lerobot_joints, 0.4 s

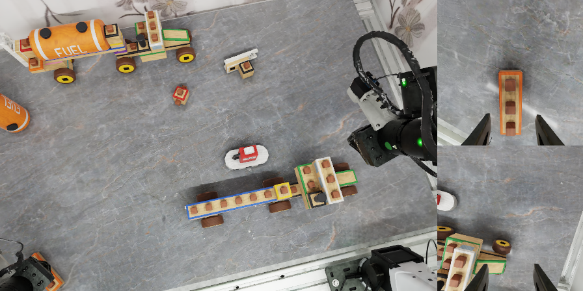R joints -2 72 66 -63 -2 -18, 275 -308 183, 34 2 -94, 27 -96 8, 49. L joints 32 58 29 -46 1 -1, 159 405 53, 23 14 -96, 55 -83 1, 50. Camera 162 7 759, 26 -6 -96, -22 -98 0
{"right_j1.pos": -2.1, "right_j2.pos": 72.4, "right_j3.pos": 65.8, "right_j4.pos": -63.2, "right_j5.pos": -1.9, "right_j6.pos": -17.8, "right_grip.pos": 53, "left_j1.pos": 31.6, "left_j2.pos": 58.4, "left_j3.pos": 29.1, "left_j4.pos": -45.7, "left_j5.pos": 0.6, "left_j6.pos": -1.0, "left_grip.pos": 54}

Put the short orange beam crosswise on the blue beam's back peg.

{"right_j1.pos": -8.1, "right_j2.pos": 71.6, "right_j3.pos": 60.1, "right_j4.pos": -50.3, "right_j5.pos": -3.4, "right_j6.pos": -9.3, "right_grip.pos": 53, "left_j1.pos": 31.9, "left_j2.pos": 58.4, "left_j3.pos": 28.5, "left_j4.pos": -45.4, "left_j5.pos": 0.4, "left_j6.pos": -1.0, "left_grip.pos": 55}
